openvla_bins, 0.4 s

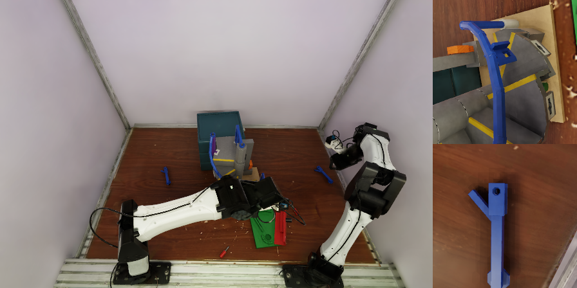R 542 97 921, -5 47 88, 93 -30 21, 36. L 114 166 680, 26 5 96, -7 100 -3, 31. Camera 874, 0 -64 -77

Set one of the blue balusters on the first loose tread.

128 128 128 127 128 128 92 128 128 128 128 128 128 81
